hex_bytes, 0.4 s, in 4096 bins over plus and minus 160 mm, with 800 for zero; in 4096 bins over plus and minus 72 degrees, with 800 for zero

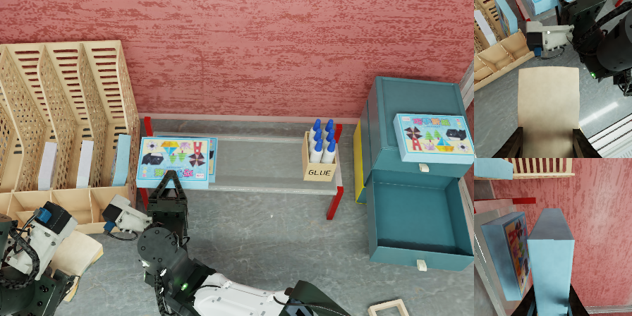R -105 719 454, 1 -2 100, 2 -100 -2, 26. L -244 635 240, 25 82 51, 88 2 -47, 47. Camera 925, 2 82 58, 100 -2 0

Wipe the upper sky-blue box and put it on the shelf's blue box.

7DB7F584A7FF7F47FDFFF800800800800800800EFB
